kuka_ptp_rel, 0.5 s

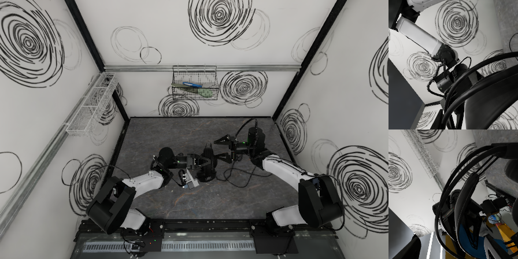R joints 18 82 47 19 -71 99, 280 -46 265, 0 100 -8, -43 -8 -90, 74. L joints -32 82 33 57 60 107, 215 -3 265, -4 -100 7, 41 -8 -91, 25. Camera -131 59 899, 65 0 -76, -1 -100 0

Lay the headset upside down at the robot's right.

R: PTP_REL {A1 2.90, A2 1.90, A3 0.35, A4 3.48, A5 2.66, A6 1.94}
R: GRIP(74.2)
L: PTP_REL {A1 0.00, A2 0.00, A3 0.00, A4 -0.07, A5 0.01, A6 0.00}
L: GRIP(0.4)
